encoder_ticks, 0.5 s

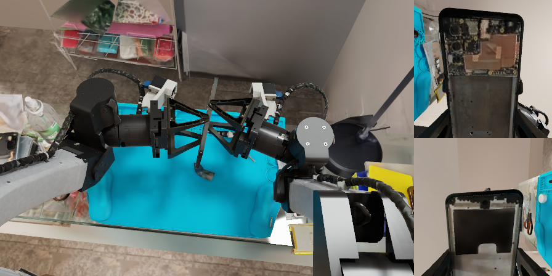R joints 10 109 45 73 -66 101, 372 -6 207, 23 97 7, -2 7 -100, 71. L joints -11 90 41 38 63 -80, 339 12 210, 27 -96 -10, 4 -9 100, 71. Camera 38 -59 753, 46 9 -88, 19 -98 0
2164,3283,2561,2883,1292,3202,71,1920,3077,2514,2475,2763,1141,71

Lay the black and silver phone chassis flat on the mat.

2165,3180,2617,2481,1300,2952,57,1923,3180,2452,2862,2769,924,57
